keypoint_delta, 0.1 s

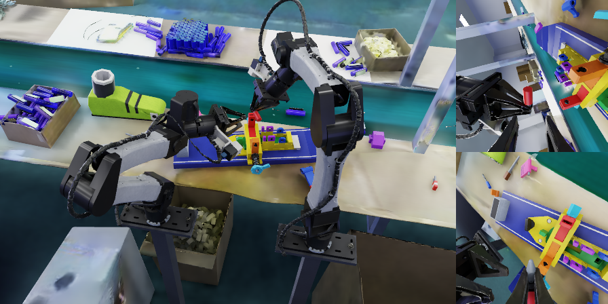R 77 782 873, -51 85 10, 80 44 41, 9. L 33 785 823, 88 23 41, -29 95 9, 34. Camera 970, 0 74 67, 100 0 0

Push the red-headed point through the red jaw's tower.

R498495499505502509490494502 L500497500497501505500493501
